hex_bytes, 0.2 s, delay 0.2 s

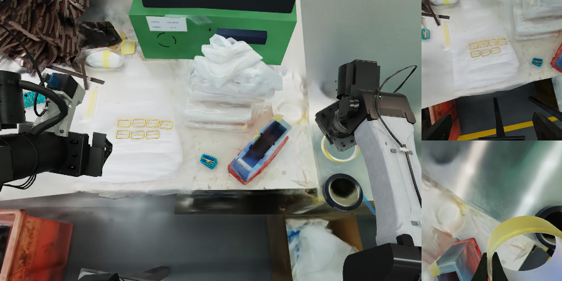R 306 589 275, 24 93 27, 47 13 -87, 7. L -230 433 176, 9 88 47, 98 -1 -17, 91. Camera 743, 0 92 39, 100 0 0

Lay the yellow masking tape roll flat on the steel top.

8D08E68A47DE7A77CBFFF800800800800800800000
